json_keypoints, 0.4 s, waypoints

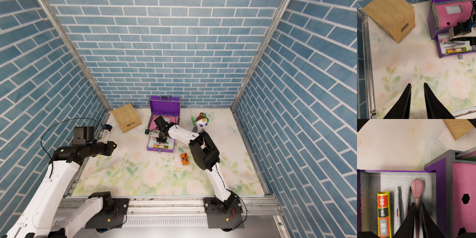R 399 72 45, 28 40 -87, 96 -10 26, 13. L 260 295 196, 56 -12 -82, -21 -98 0, 25. Camera -54 -58 801, 64 -1 -77, -1 -100 1
{"right": {"points": [365.4, 23.6, 149.9, 383.1, 73.6, 41.0, 414.8, 70.4, 49.7]}, "left": {"points": [192.9, 309.0, 294.4, 255.5, 272.8, 196.1, 264.7, 316.6, 196.0]}}

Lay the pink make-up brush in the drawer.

{"right": {"points": [366.3, 25.1, 141.1, 389.3, 73.7, 33.4, 408.5, 71.8, 38.5]}, "left": {"points": [192.9, 309.0, 294.4, 255.7, 273.0, 196.1, 264.9, 316.4, 196.1]}}
